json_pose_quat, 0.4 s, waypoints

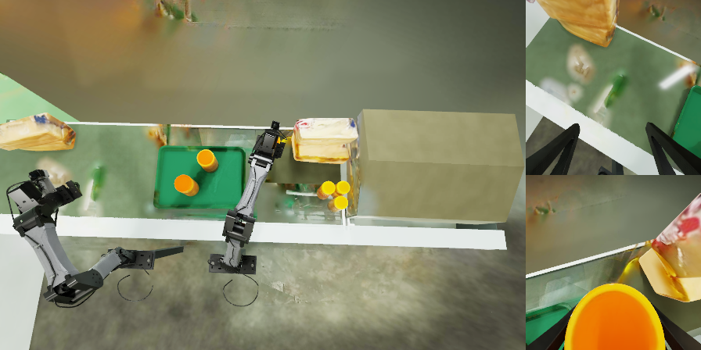R 534 -376 145, 60 -16 -78, -26 -97 0, 72. L 265 408 240, 49 28 -83, 50 -87 0, 92. Camera 138 -340 1262, 22 0 -98, 5 -100 1
{"right": {"position": [0.534, -0.376, 0.145], "rotation": [0.043, 0.935, -0.123, 0.329], "gripper": 0.072}, "left": {"position": [0.265, 0.408, 0.240], "rotation": [0.076, -0.924, -0.245, -0.283], "gripper": 0.092}}

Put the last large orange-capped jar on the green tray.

{"right": {"position": [0.427, -0.239, 0.198], "rotation": [-0.007, 0.928, 0.013, 0.372], "gripper": 0.045}, "left": {"rotation": [0.076, -0.925, -0.245, -0.282]}}
